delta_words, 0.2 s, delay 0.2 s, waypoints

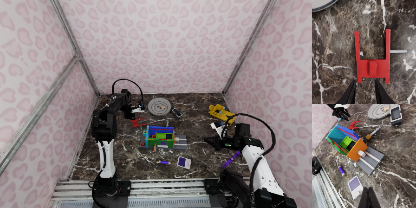R 282 713 349, -72 55 42, 68 45 58, 0. L -170 815 580, 26 96 10, 21 4 -98, 32. Camera 874, 0 75 66, 100 0 0

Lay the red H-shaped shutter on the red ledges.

R left 1 up 1 tipleft 1 L right 4 down 26 near 10 tipnear 2 open 1
